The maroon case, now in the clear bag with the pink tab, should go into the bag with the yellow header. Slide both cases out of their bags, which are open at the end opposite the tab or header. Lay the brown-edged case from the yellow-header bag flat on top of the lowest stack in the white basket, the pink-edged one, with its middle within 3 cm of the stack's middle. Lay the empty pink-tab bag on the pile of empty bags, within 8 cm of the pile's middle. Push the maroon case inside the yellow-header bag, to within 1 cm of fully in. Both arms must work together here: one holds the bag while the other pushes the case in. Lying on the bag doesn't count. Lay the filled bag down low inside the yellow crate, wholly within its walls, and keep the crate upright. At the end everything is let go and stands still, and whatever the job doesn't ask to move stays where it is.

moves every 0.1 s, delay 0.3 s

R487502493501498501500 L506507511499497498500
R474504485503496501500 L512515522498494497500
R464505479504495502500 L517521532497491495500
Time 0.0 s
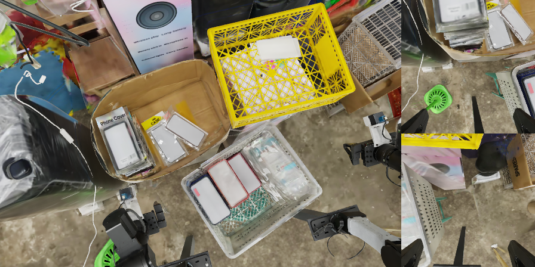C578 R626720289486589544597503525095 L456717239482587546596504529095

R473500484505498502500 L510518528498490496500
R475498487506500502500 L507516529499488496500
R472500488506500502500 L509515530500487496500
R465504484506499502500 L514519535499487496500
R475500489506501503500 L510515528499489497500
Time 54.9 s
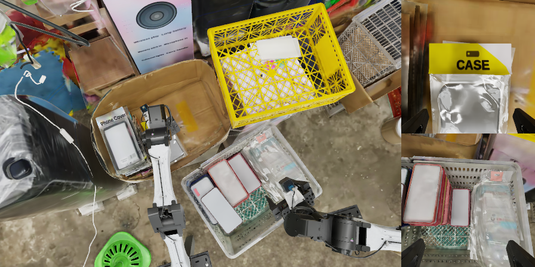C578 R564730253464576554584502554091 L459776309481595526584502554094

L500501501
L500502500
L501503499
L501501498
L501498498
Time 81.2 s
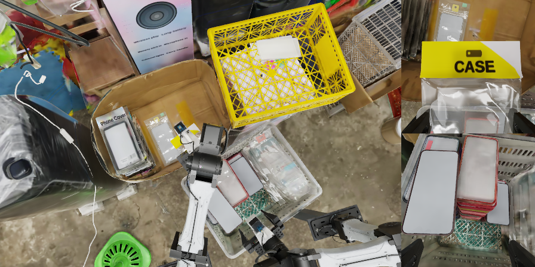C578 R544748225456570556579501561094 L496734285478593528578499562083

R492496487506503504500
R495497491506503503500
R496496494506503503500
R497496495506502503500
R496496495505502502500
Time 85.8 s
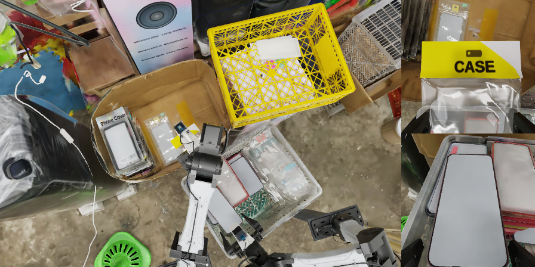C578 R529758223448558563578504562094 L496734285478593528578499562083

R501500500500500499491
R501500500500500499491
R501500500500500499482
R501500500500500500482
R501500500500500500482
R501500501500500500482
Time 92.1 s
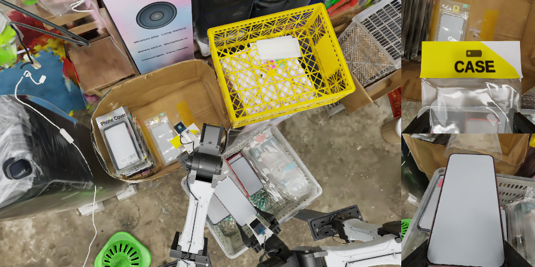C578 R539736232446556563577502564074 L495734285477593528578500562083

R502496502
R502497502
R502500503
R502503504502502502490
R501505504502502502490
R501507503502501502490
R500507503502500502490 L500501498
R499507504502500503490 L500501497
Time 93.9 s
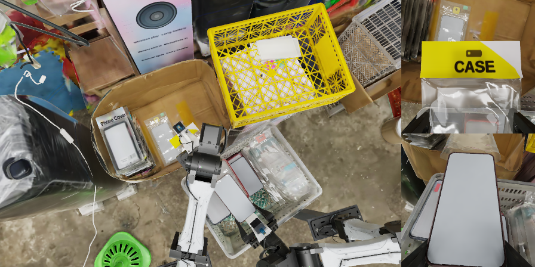C578 R538739234444549567577502563074 L495733285477593529578499563083

R493494505497501493490 L502501501
R494496505499501493490 L501500502
R495498506499501496490 L500500503
R494499507498500499490 L500500503
R492500508497500502490 L500500502
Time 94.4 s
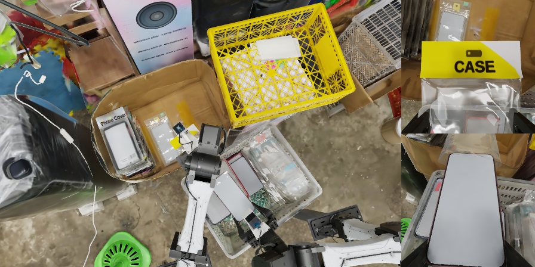C578 R537735235449559563578501563074 L495734284479594527578499563083

R490500509495499504490
R490500508496499503490
R489501508498499501490
R490501507
R491501506
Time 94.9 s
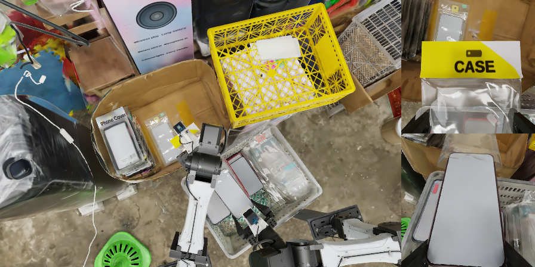C578 R535734238450560562578501562074 L495733285478593529578498563083

R492500504
R493500503
R493500503
R493500502
R494500502
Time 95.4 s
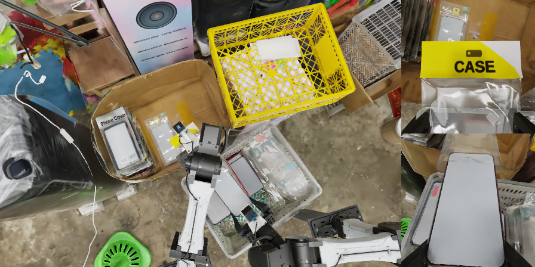C578 R535734239449561561578502563074 L495733286477593529577499564083

R496500500
R498500499
R498500499
R498500499
hold
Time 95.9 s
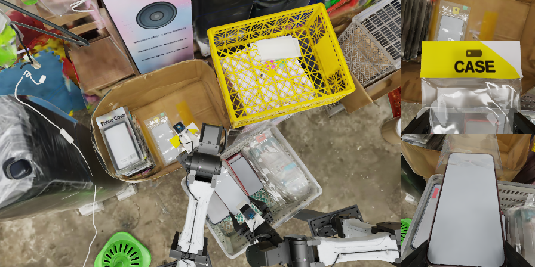C578 R533734240449561561578502562074 L495733285477593529578499563083

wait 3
R500500499500500500514
R500500499500500500509
R500500499500500500506
R500498499 L498499503
R501497500 L498499503
R501497500 L498499503
R501497500 L498499503
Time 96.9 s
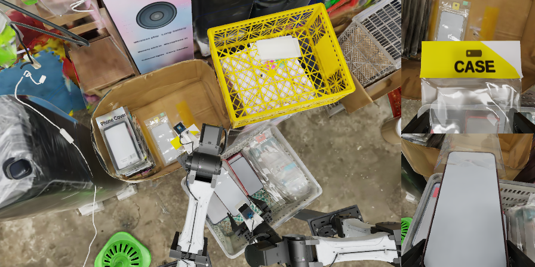C578 R533735240450561561578502563083 L495734284479594527578500562083

R505498494 L498499503
R509499490 L498499503
R512500488 L498499503
R515500488 L498499503
R517500492 L498500502
R518501495502502499500 L499500502
R518503496503502498500
R518504496503502498500
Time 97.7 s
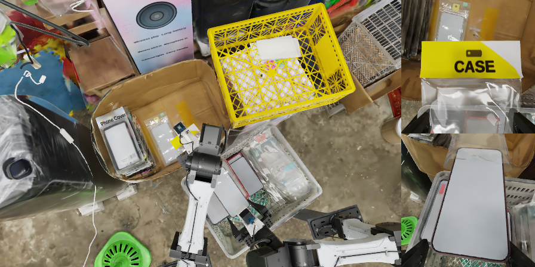C578 R533735236448561559577505564083 L495734285478594528578500563083

R517504496503502498500
R516503499502502498500
R514502502502502498500
R512502504503502498491
R512502503503502498491
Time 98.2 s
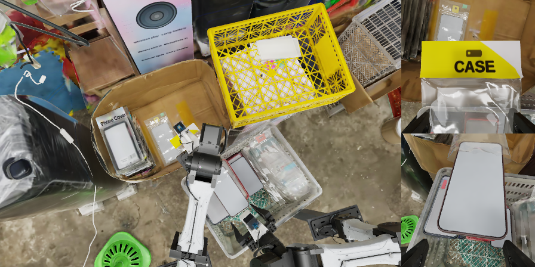C578 R535735233447561559577505564083 L495733285478593529578499563083

R511503503503502498482
R511503503503502498482
R509502503502501498482
R506500502502501499482
R503500501501500499482
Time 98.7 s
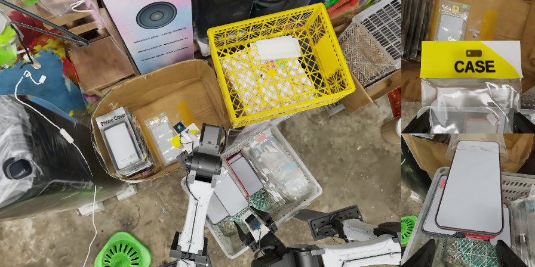C578 R536735233448561560577505563068 L495733285478593529578499563083

R501500500500500499482
R500501500500500499482
R500501500500500500482
R499500499500500500487
R499500499500500500494
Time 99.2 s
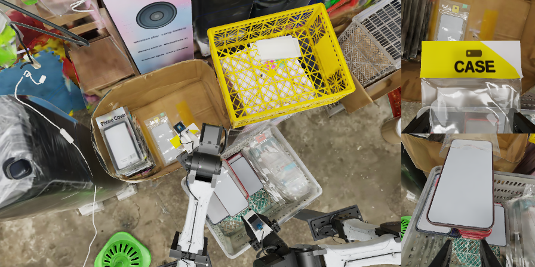C578 R539735233449560562578502562032 L495734285478593529578499563083

hold
hold
hold
hold
hold
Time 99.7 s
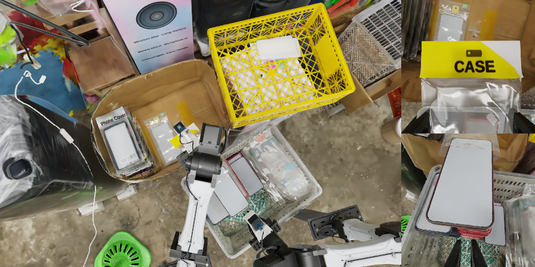C578 R539735233450561562578502562012 L495734285478593529578499563083

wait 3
R493500500500502500500
R488500500499504500500
R485500506499503500500
R487502512
R489501517
R486499520
R482499518
R480499517
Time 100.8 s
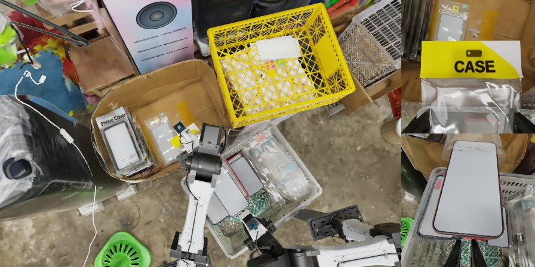C578 R536736233451561563580502560012 L495734285478593529578499563083

R480499516498497501500
R479499516498497502500
R479499516498497502500
R479499515498497502500
R480499514498496502500
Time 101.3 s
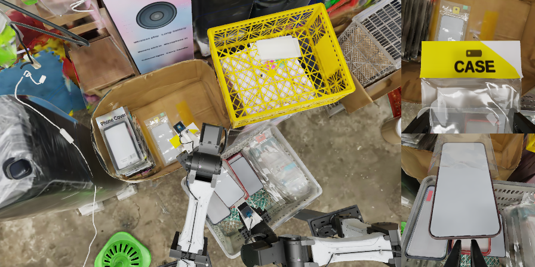C578 R532735242454561565582500558012 L495733285477593529578500563083

R481499512498496502500
R483499510498496502500
R485498506498497502500
R486499505498497502500
R487499506498497502500
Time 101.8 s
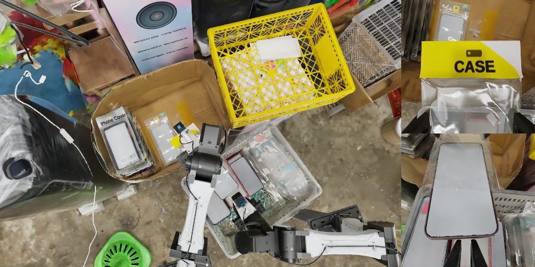C578 R528735249454561565582500558012 L495734285478593528578500563083

R487500508498497501500
R486499509498497502500
R486499507499497502500
R488500504499497502500
R489500502498497502500
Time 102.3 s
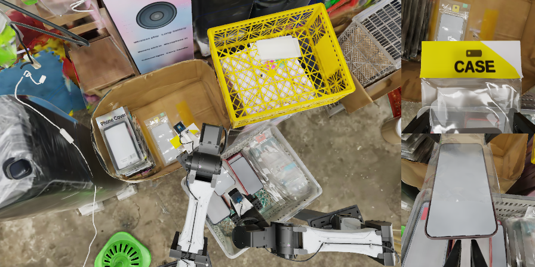C578 R526735251454561565582500558012 L495734285478593528578499563083

R491499501498497502500
R491499501498497502500
R492499501498497502500
R492499501498498502500
R493499501499498502500
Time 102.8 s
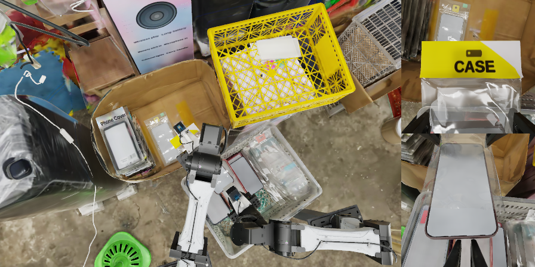C578 R525735252454561564581500558012 L495734285478593528578499563083

R494500500
R497500499
hold
hold
R501502501
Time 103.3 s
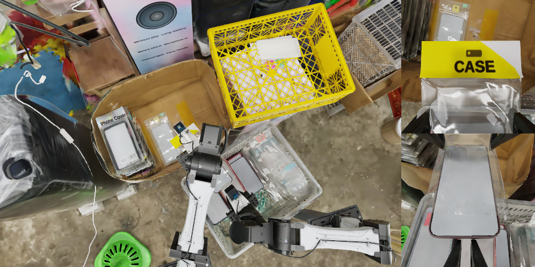C578 R523735253452561563580502560012 L495734285478593528578499563083

R501502501
R501502501
R501502500
R501502500
R501502500
R501502500
R499502503
R497502505
R495501507
R493499508
R491495507
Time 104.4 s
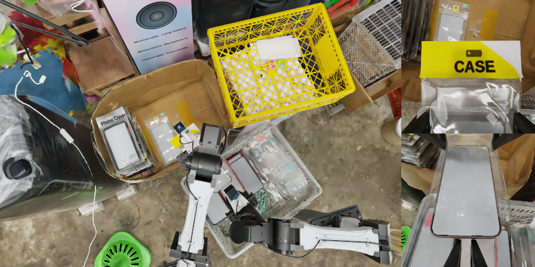C578 R522735253451561563580502560012 L495734285478593528578500563083

R490491507
R490490507499499503500
R490490507
R490491506
R490492505
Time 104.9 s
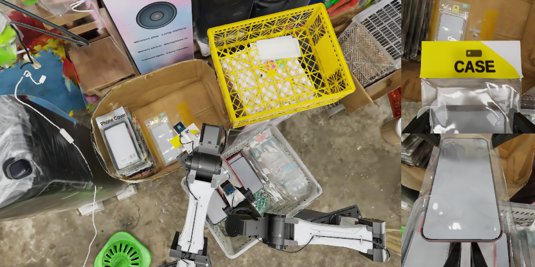C578 R521738256454562563581500559012 L495734285478593528578500563083

R492492503
R493492504
R492492505
R493491505
R494490504
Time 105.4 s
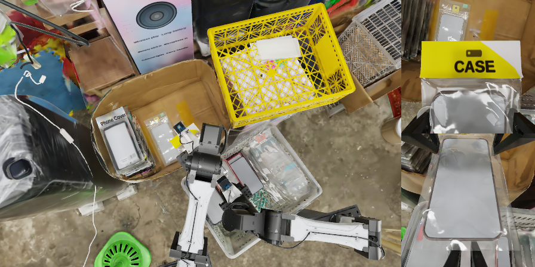C578 R519737259453563562581501559012 L495734285478593528578500563083

R495489503501500503500 L501501498
R496488502501500503500 L501501498
R496488502501500504500 L501501498
R496489502501500504500 L501500498
R497489502501500504500 L501501498
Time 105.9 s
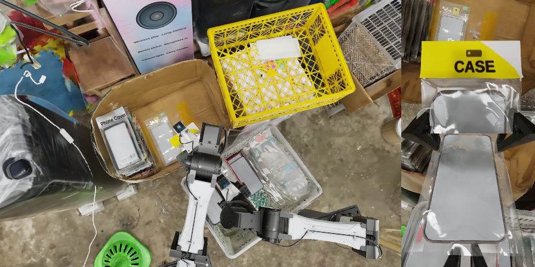C578 R518738260454564562580500560012 L495733286477593529578499563083

R497489502501501504500 L502501498
R497489502501501504500 L502500498
R497490502501501504500 L502500498
R497490502501501504500 L502500498
R497491502501501504500
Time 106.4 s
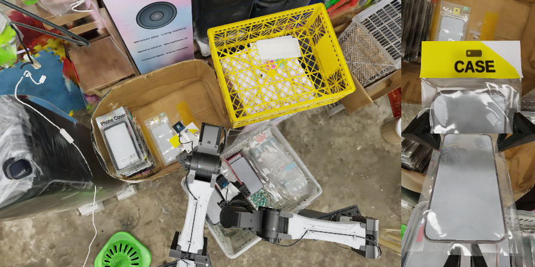C578 R517738260453564561579500561012 L494733286477593529578499563083

R497491502501501504500
R497491502501501504500
R497491502501501504500
R497491502501501504500
R497492502501501504500
R497492502501501503500
R497492502501501503500
R498492502501501503500
R498494502501501503500
R498495502 L502500499
R498495501 L502501499
R499495501 L502501499
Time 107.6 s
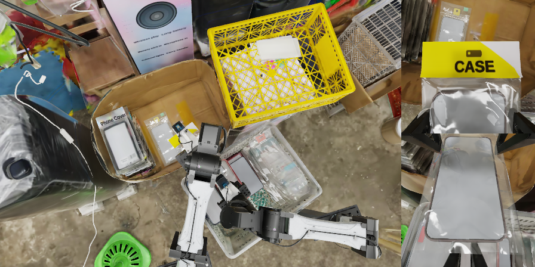C578 R517737260453564561579501561012 L494733286477593529577499563083

R499496502 L502501499
R499497501 L502501499
R499497501 L503501498
R500498501 L503501498
L504502498
L504502498
L504502497
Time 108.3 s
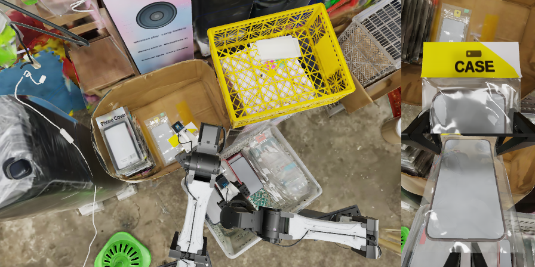C578 R517736260452563561580502560012 L494733286476592530577499564083

L504502497
L505502497
R506500493501500500500 L505502497
R511500488501500501500 L505502497
R514501484502499501500 L505503497
R514501486 L504503497
R514503487 L503502498
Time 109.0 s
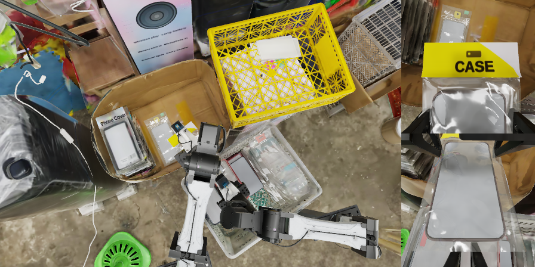C578 R516736260452561563580502560012 L493733286476592530577499564083

R517520485499498492500
R520536485498498486500 L498500502
R523555481496496478500 L494497505502499502490
R522565477495495474500 L493497506503498502490
R520568478495494473500 L493497506503498502490
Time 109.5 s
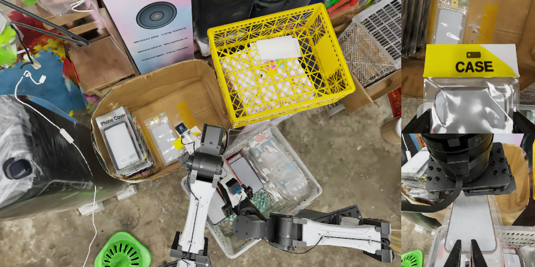C578 R516720259442544568580517557012 L497734284479594526579500561083

R520567481495494473500 L494497505503499502490
R521564482495494473500 L495497505503499501490
R522564481495494473500 L496498504
R521564481495494473500 L497498503
R520565482495493472500 L498499501
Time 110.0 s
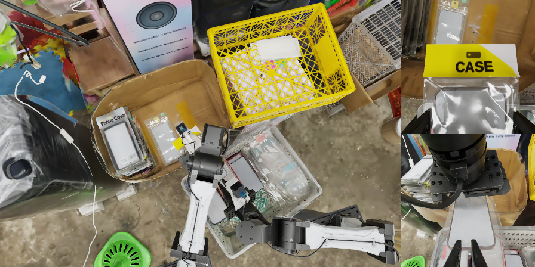C578 R517719258442541570581519556012 L496734284478594527579500561083

R518565483494493472540
R518565484494493472540
R518566484494493472540
R518565484494493472540
R518562485495493473534
